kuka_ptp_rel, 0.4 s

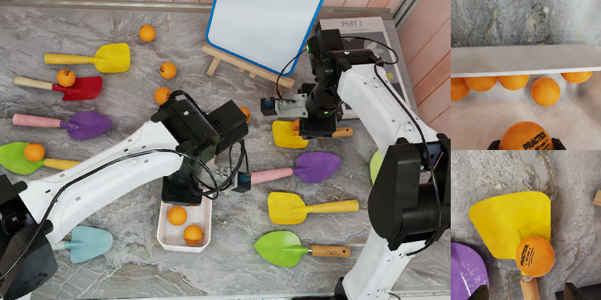R joints 6 112 88 -61 1 -80, 387 -262 72, 8 0 -100, 100 -6 8, 56. L joints -53 115 103 -80 -1 42, 226 5 117, -1 4 -100, -99 10 2, 39. Camera -4 0 856, 38 -10 -92, -4 -100 9

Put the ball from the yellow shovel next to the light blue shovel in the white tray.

R: PTP_REL {A1 -0.03, A2 2.91, A3 -3.27, A4 6.17, A5 -0.08, A6 -0.14}
R: GRIP(56.6)
L: PTP_REL {A1 -0.61, A2 1.08, A3 -7.78, A4 8.38, A5 0.34, A6 -0.82}
L: GRIP(35.3)
